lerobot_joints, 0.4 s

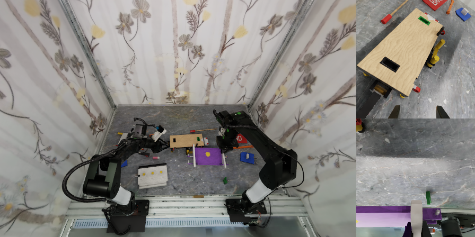R joints 20 95 87 -90 -6 21, 238 -196 170, -17 6 -98, -1 -100 -6, 9. L joints -9 88 47 -15 49 24, 312 126 115, 22 -80 -56, -82 -47 34, 37. Camera -127 63 893, 64 -2 -77, -1 -100 1
{"right_j1.pos": 20.4, "right_j2.pos": 94.6, "right_j3.pos": 87.4, "right_j4.pos": -89.6, "right_j5.pos": -6.4, "right_j6.pos": 20.8, "right_grip.pos": 10, "left_j1.pos": -9.1, "left_j2.pos": 87.7, "left_j3.pos": 47.1, "left_j4.pos": -14.8, "left_j5.pos": 48.8, "left_j6.pos": 23.5, "left_grip.pos": 39}

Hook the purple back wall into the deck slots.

{"right_j1.pos": 12.4, "right_j2.pos": 91.2, "right_j3.pos": 89.4, "right_j4.pos": -69.6, "right_j5.pos": 1.3, "right_j6.pos": 4.7, "right_grip.pos": 0, "left_j1.pos": -9.5, "left_j2.pos": 87.7, "left_j3.pos": 45.6, "left_j4.pos": -10.0, "left_j5.pos": 47.3, "left_j6.pos": 18.1, "left_grip.pos": 40}
